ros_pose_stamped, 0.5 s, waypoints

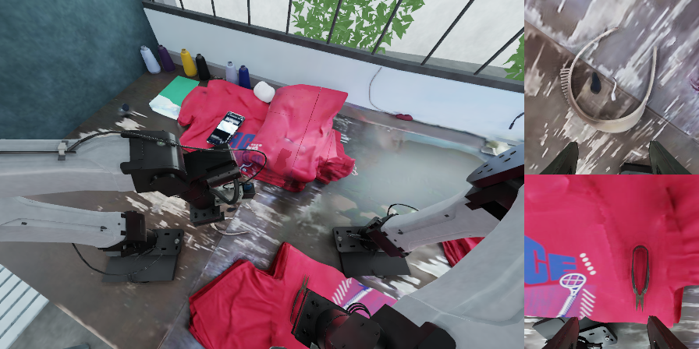R -163 -114 146, -3 -8 -100, 48 87 -8, 57. L 68 111 101, 2 -12 -99, -98 -18 0, 60. Camera -85 0 563, 49 -2 -87, -2 -100 1
right_pose: {position: {x: -0.1629, y: -0.1142, z: 0.1457}, orientation: {x: -0.250, y: -0.967, z: 0.042, w: 0.003}}
right_gripper: {position: 0.0574}
left_pose: {position: {x: 0.0683, y: 0.1114, z: 0.1006}, orientation: {x: 0.765, y: -0.641, z: 0.047, w: 0.040}}
left_gripper: {position: 0.0597}

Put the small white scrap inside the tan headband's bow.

right_pose: {position: {x: -0.1631, y: -0.1144, z: 0.1458}, orientation: {x: -0.249, y: -0.967, z: 0.042, w: 0.003}}
right_gripper: {position: 0.0581}
left_pose: {position: {x: 0.0695, y: 0.1056, z: 0.1153}, orientation: {x: 0.762, y: -0.643, z: 0.062, w: 0.052}}
left_gripper: {position: 0.0605}
